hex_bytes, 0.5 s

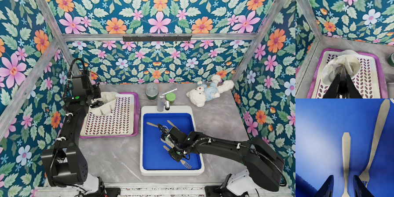R 138 852 302, -18 97 16, 68 1 73, 33. L -297 626 569, -9 56 82, 99 -5 14, 10. Camera 892, -1 78 63, 100 1 0

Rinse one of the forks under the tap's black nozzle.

7F07FD865800800800A4C74D7F78EF8097CC808FFF
